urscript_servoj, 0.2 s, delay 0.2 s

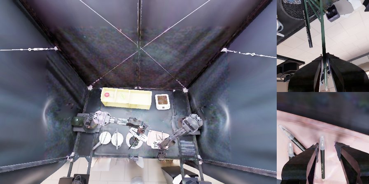R joints 38 9 34 -4 46 -58, -190 -208 21, 3 2 -100, -15 99 2, 23. L joints -8 31 -39 -31 100 -70, -188 8 240, -49 16 -86, -53 -84 14, 5. Camera -216 3 1248, 44 -1 -90, 2 -100 2
servoj([0.6571, 0.1531, 0.5956, -0.0623, 0.8069, -1.0072]) # right
rq_move(158) # right
servoj([-0.1443, 0.5431, -0.6734, -0.5467, 1.7477, -1.2224]) # left
rq_move(235) # left

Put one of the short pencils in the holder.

servoj([0.6580, 0.1694, 0.6134, -0.0639, 0.7949, -0.9946]) # right
rq_move(160) # right
rq_move(255) # left
